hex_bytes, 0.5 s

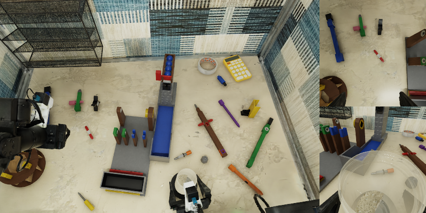R 75 756 134, -23 21 95, 97 -3 24, 90. L -330 622 260, 5 87 49, 100 0 -10, 78. Camera 827, -1 87 49, 100 1 0

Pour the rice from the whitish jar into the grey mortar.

7EF82D81A7FA7F37EC0C87FA8008018007F98002C8
